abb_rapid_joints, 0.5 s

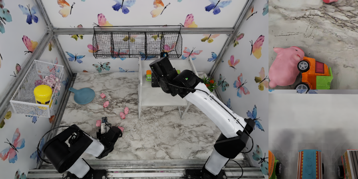R joints 47 100 117 -62 36 29, 374 -65 363, 82 0 -58, 1 -100 1, 40. L joints -41 88 11 28 -46 -31, 265 243 19, 80 27 -53, 23 -96 -14, 24. Camera -126 68 872, 63 -1 -77, -1 -100 1
T_ROB_R: MoveAbsJ [46.8,100.3,117.5,-61.7,36.2,28.7], vmax, fine, tool0;
T_ROB_R: g_MoveTo 40.3;
T_ROB_L: MoveAbsJ [-40.9,88.4,10.9,27.7,-46.1,-31.3], vmax, fine, tool0;
T_ROB_L: g_MoveTo 24.4;

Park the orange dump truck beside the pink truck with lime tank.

T_ROB_R: MoveAbsJ [49.9,98.6,123.2,-66.2,34.1,25.7], vmax, fine, tool0;
T_ROB_R: g_MoveTo 40.6;
T_ROB_L: MoveAbsJ [-41.1,66.7,20.4,-14.9,-32.6,-24.2], vmax, fine, tool0;
T_ROB_L: g_MoveTo 19.5;
